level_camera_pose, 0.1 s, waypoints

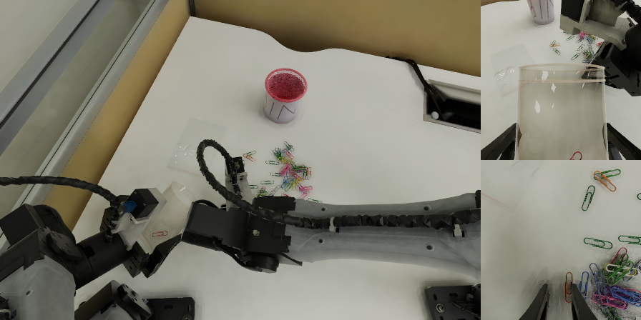R 6 575 167, -12 86 50, 98 3 19, 25. L -122 508 130, 62 54 57, 67 2 -74, 83. Camera 592, 2 90 44, 100 -2 0
R501644292488586550598503519025 L470627282562554557567502426083

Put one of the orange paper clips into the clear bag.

R501639291485585550598506519026 L470627282561555557568502426079
